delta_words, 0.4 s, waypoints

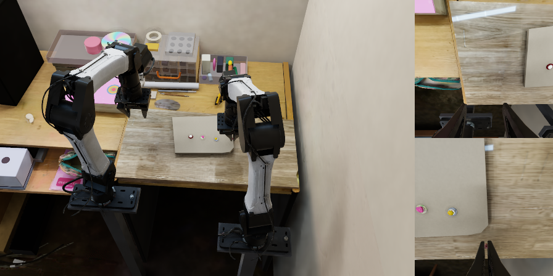R 88 987 751, 2 100 1, 100 -2 -2, 6. L -224 922 796, -1 100 -1, 100 0 -7, 50. Camera 1056, 0 80 60, 100 0 0

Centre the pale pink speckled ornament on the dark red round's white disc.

R left 116 up 1 away 35 tipnear 1 cw 4 tipleft 1 close 6 L open 1
